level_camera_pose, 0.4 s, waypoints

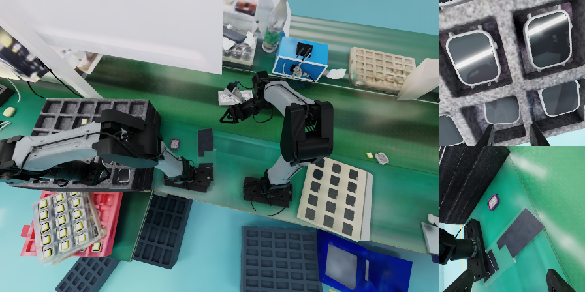R 29 635 358, -79 60 -10, 44 67 60, 72. L -396 588 117, 9 99 8, 96 -7 -26, 36. Camera 765, 0 94 35, 100 0 0
R507659340421560490544567560072 L401647279509599508596493474036

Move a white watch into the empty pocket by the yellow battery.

L398649277503600508596499474035
